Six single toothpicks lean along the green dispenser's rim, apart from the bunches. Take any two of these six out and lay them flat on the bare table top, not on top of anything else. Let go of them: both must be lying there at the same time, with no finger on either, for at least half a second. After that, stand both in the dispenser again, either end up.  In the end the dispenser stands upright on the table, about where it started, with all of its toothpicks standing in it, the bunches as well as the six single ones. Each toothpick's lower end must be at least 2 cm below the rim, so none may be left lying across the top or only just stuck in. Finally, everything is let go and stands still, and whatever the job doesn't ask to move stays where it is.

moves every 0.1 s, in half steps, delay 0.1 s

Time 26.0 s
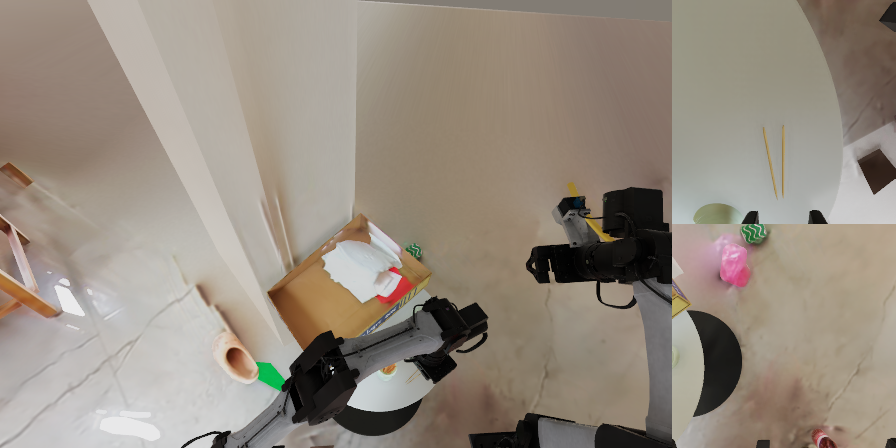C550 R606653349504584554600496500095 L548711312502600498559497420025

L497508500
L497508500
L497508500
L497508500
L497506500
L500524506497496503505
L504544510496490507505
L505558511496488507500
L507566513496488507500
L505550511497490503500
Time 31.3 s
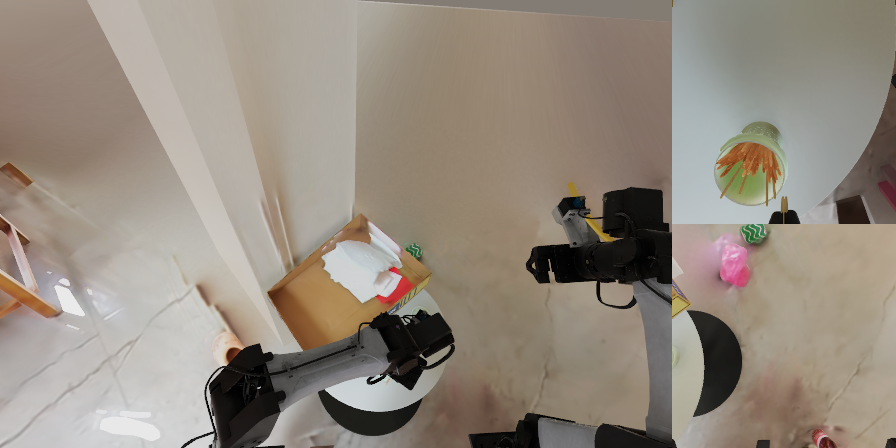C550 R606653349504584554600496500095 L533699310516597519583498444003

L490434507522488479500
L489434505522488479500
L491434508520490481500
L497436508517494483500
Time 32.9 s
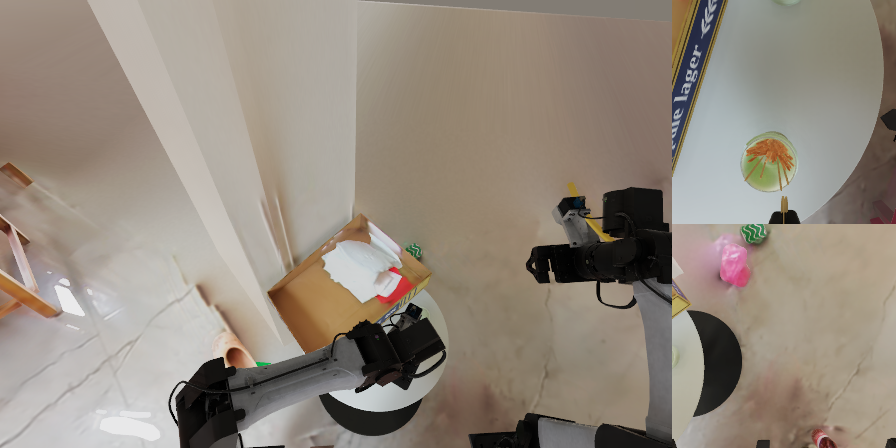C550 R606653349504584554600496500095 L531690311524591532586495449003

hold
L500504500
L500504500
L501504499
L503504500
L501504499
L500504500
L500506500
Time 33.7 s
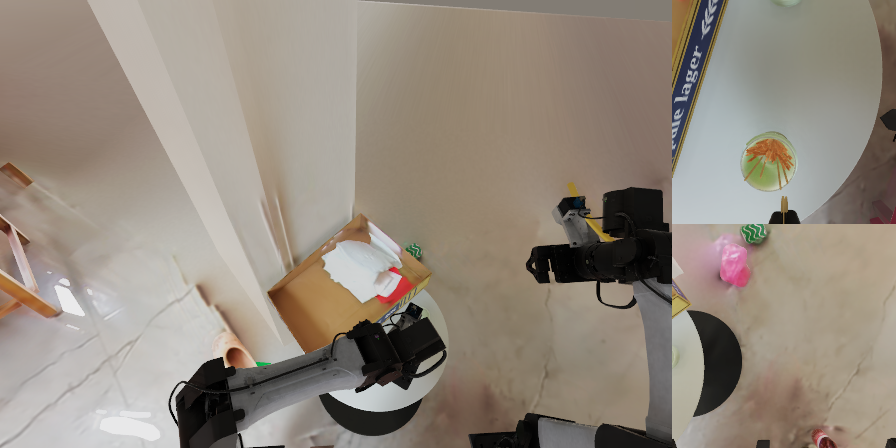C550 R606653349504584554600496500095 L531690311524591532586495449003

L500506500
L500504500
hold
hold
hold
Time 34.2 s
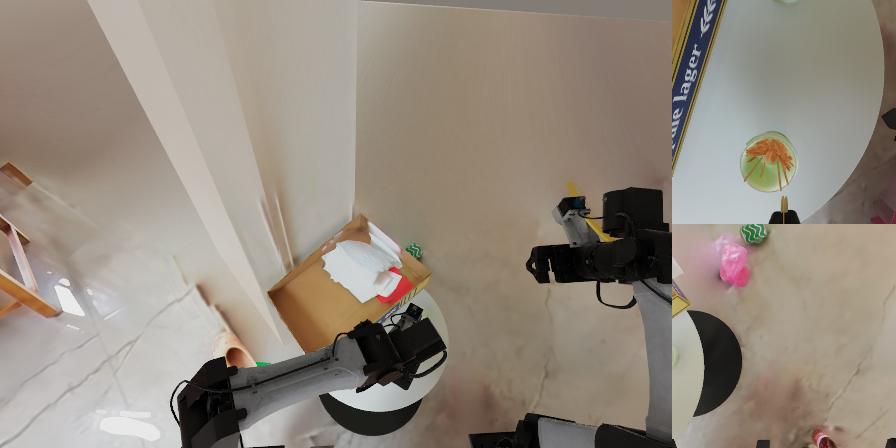C550 R606653349504584554600496500095 L531691311524592532586495449003

L497498500506498494500
L497496500512496489500
L492492500523494481500
L490478501532490473500
L496462507539488463500
L502456514544486456500
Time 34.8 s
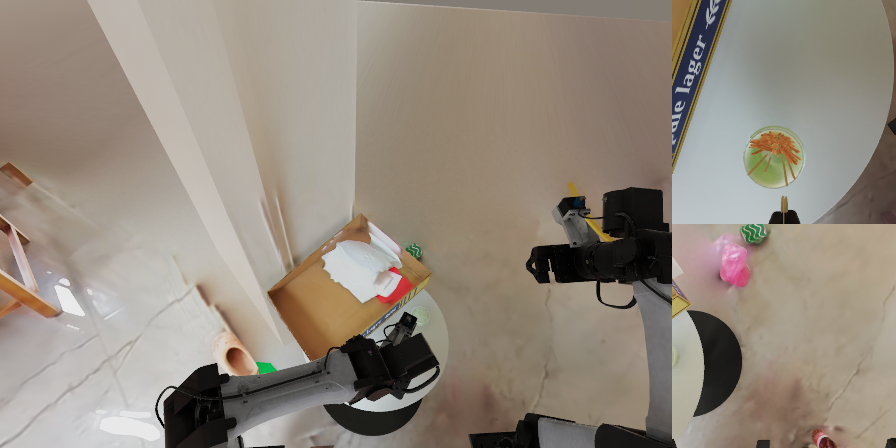C550 R606653349504584554600496500095 L528693309527588539587496450003

L502458517545484454500
L501458518545482454500
L504454518546482453500
L502452520548482452500
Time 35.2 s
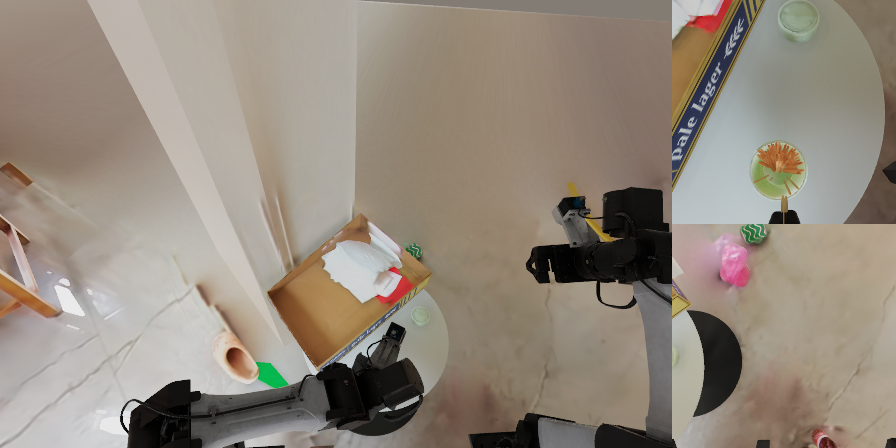C550 R606653349504584554600496500095 L527692309538574556588492452003

L502450520548484452500
L499448520547484450500
L498444518548486449500
L497440517548486449500
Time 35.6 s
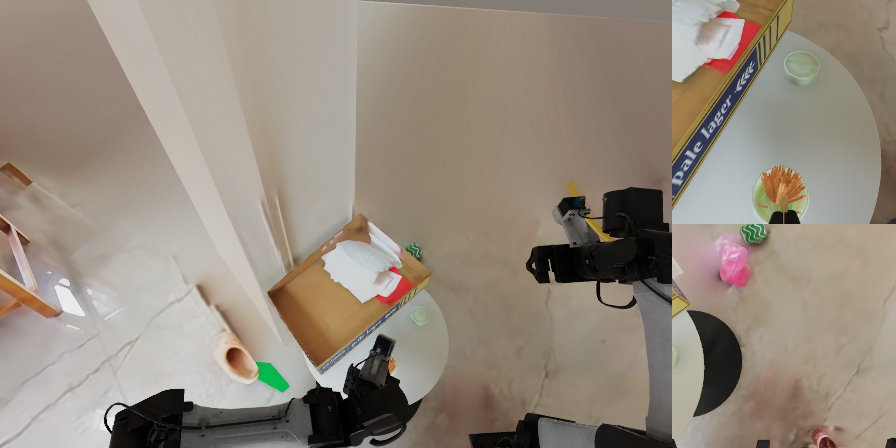C550 R606653349504584554600496500095 L526692310545554571588486455003

L497440514548488449500
L497436514548488449500
L495440513549488450500
L495448513549488453500
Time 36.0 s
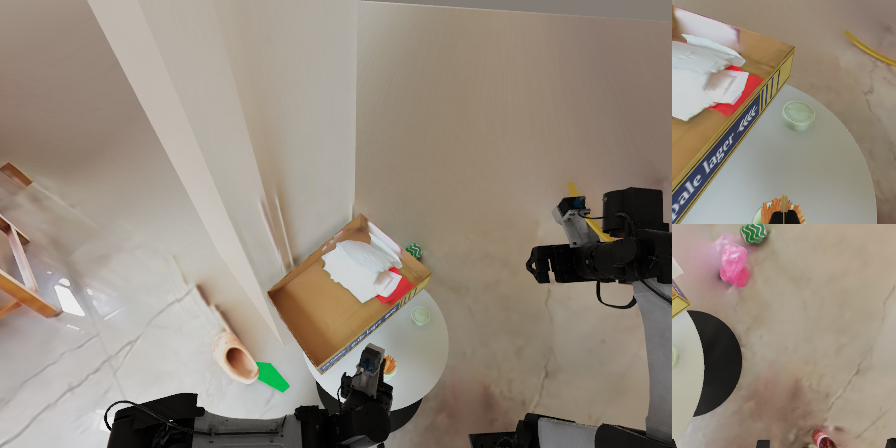C550 R606653349504584554600496500095 L525690311550529582587480454003

L501468516539490466500
L505480520529490475500
L505492517519492485500
L502508514511494497500
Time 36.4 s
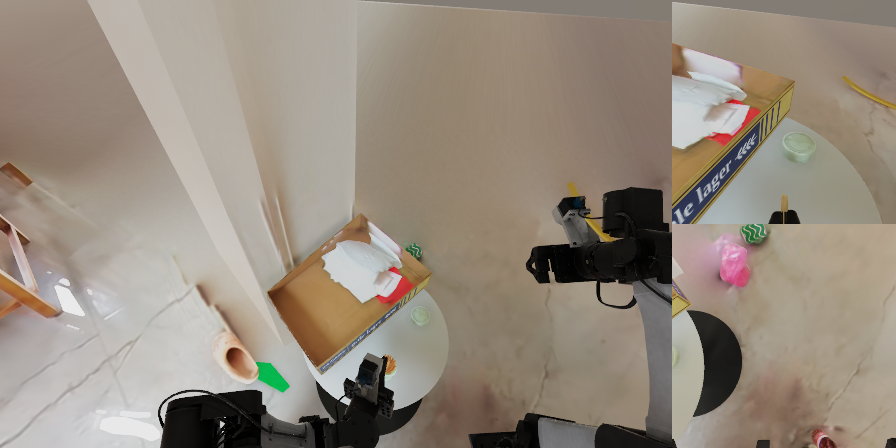C550 R606653349504584554600496500095 L527693313549511586586480454003

L501516510506496503500
L503524509504498507500
L503526509503498509500
L503530509503498509500
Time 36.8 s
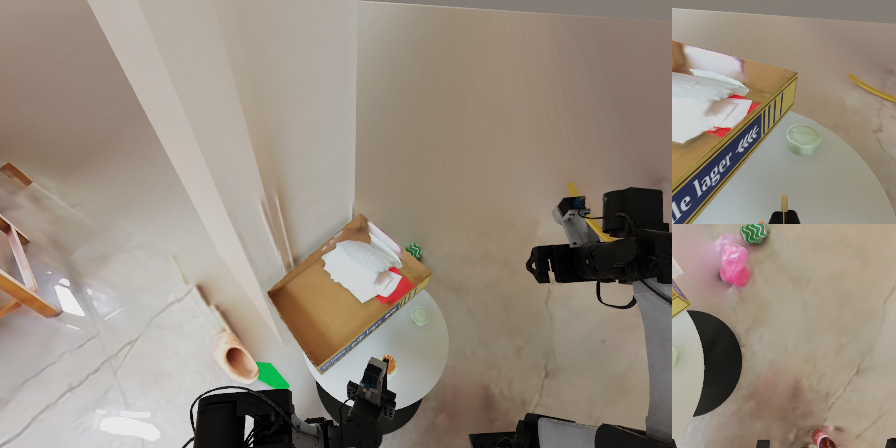C550 R606653349504584554600496500095 L528699314548512587588485454003

L501526507501498507500
L501524507501498507500
L500520508503498506500
L500520508503498506500
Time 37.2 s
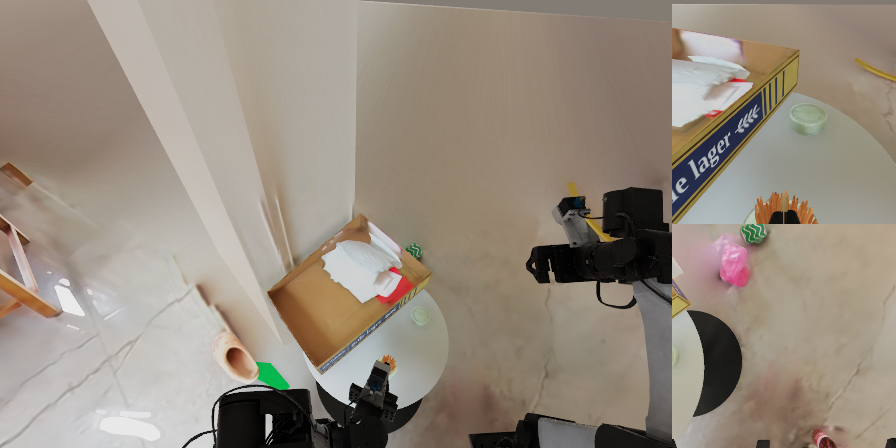C550 R606653349504584554600496500095 L529705314547516587588491454003

L498510507503498503514
L497500508503498500506
L493500507
L493498507
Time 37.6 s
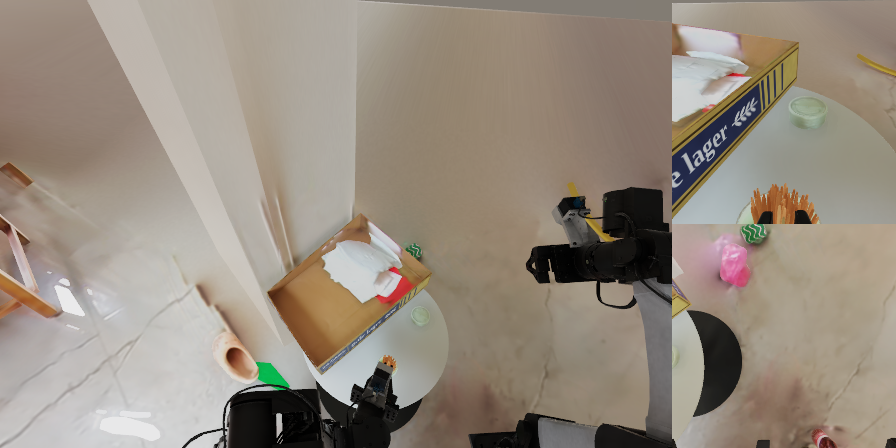C550 R606653349504584554600496500095 L530707314546516587589492454010

L493498507
L493498507
L493498507
L490482498494502500500
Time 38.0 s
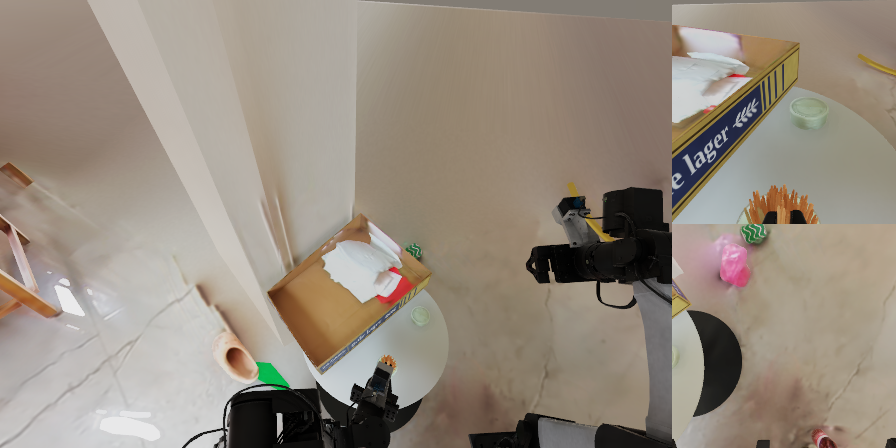C550 R606653349504584554600496500095 L530707314546516587589493454008

L489468488489504500500
L488456481479506504509
L491456479469506508509
L492478477458508520513
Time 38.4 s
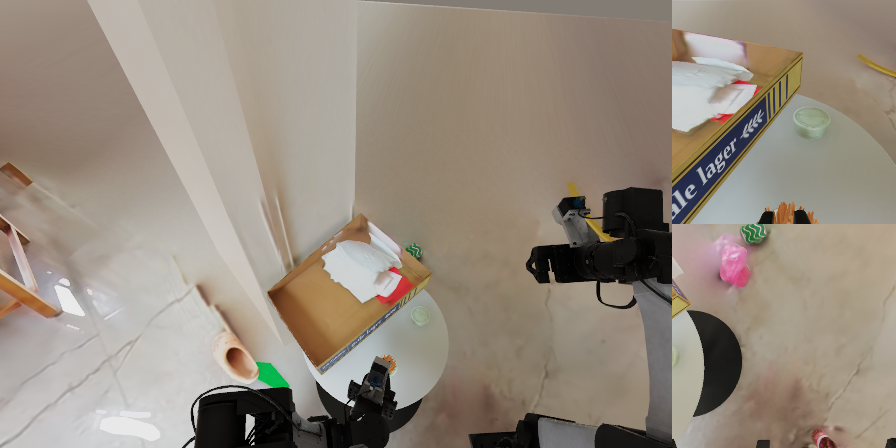C550 R606653349504584554600496500095 L528700314546519587589490455014

L494496476453508529509
L487514474450508537512
L477522475447508540508
L471520475447508540511
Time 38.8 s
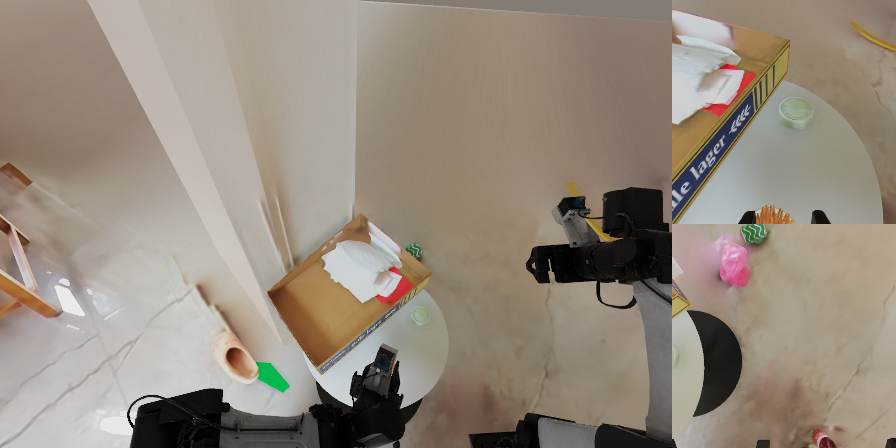C550 R606653349504584554600496500095 L530693312547537580588488454030

L470512474447506537508
L471506472450506534511
L471504472453506531507
L471506472458504529508
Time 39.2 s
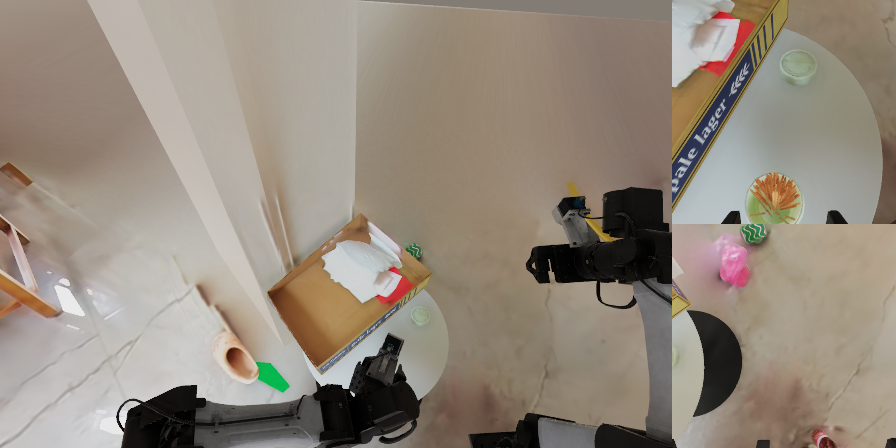C550 R606653349504584554600496500095 L528692310542561568588492453044

L472508474463504525505
L478514477471502519500
L479514481481500512500
L483510485488500508500
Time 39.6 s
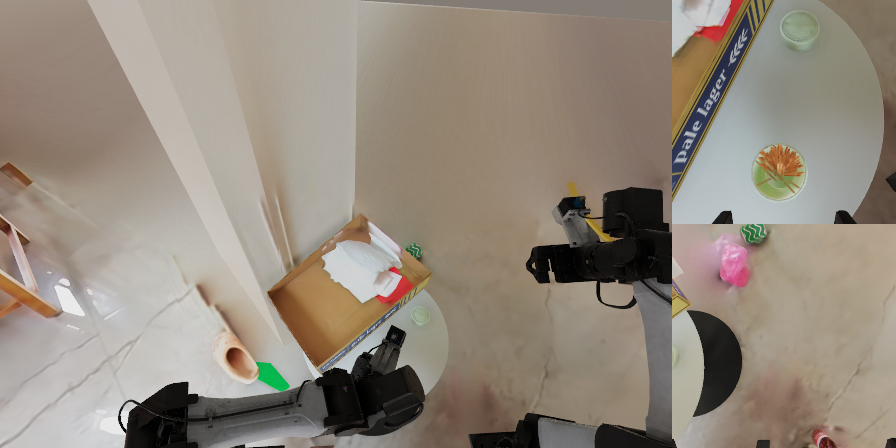C550 R606653349504584554600496500095 L526692308536574557588494452049

L490502490491498503500
L493498493493498501500
L494496494
L496494496
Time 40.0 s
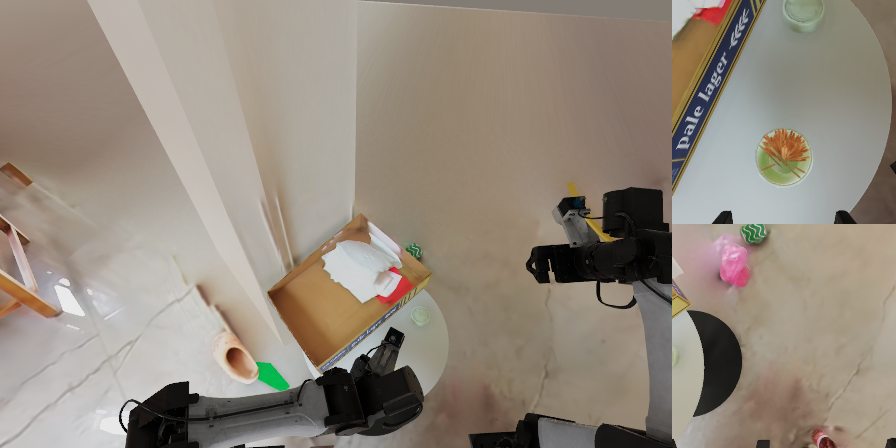C550 R606653349504584554600496500095 L525693307534577555588495452049

L499494499
L500496500
L500494500
L501496501
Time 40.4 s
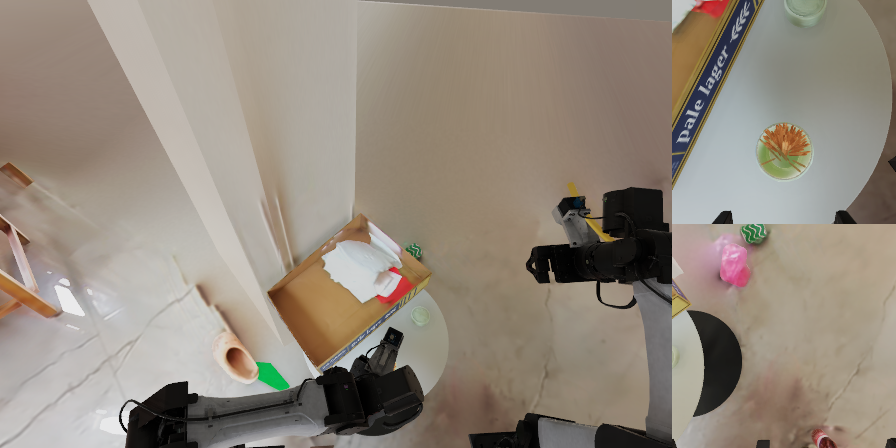C550 R606653349504584554600496500095 L524693306533578554588495453049

L501496501
L501496501
L503496500
L503496500
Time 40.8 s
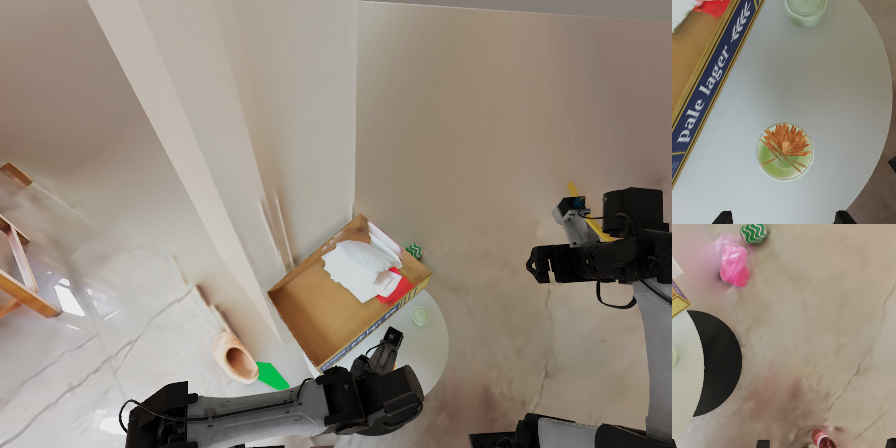C550 R606653349504584554600496500095 L524693306533578554588494453049

L503496500
hold
hold
hold
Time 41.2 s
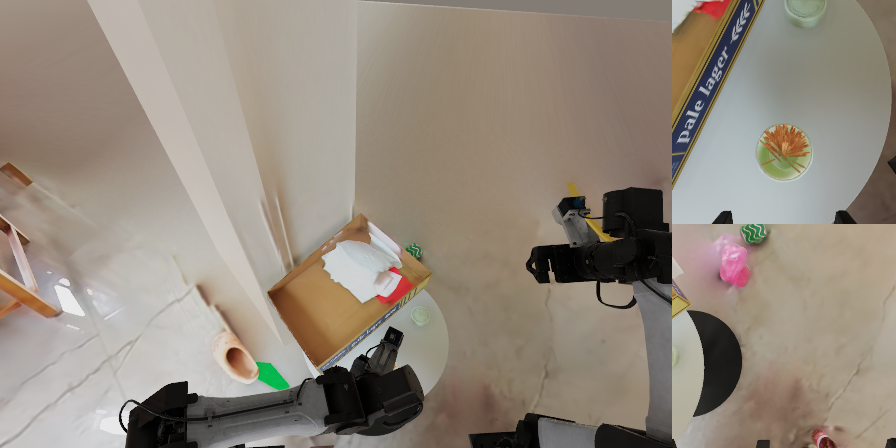C550 R606653349504584554600496500095 L524693306533578554588494453050

hold
hold
hold
hold
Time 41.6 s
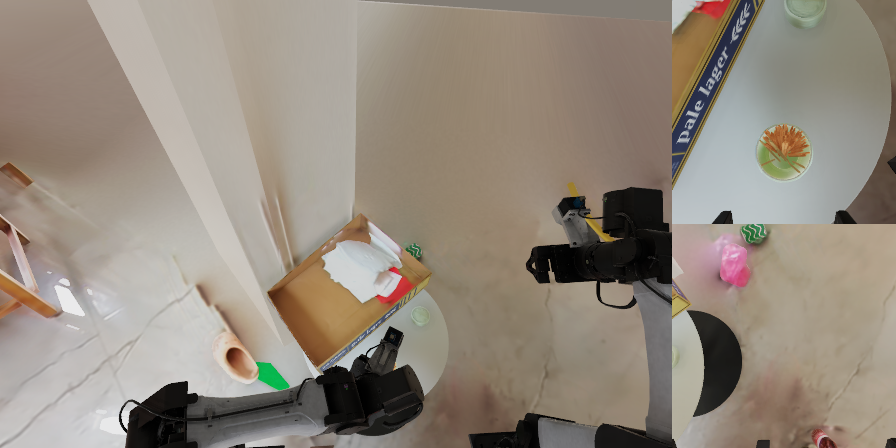C550 R606653349504584554600496500095 L524693306533578554588494453050

done
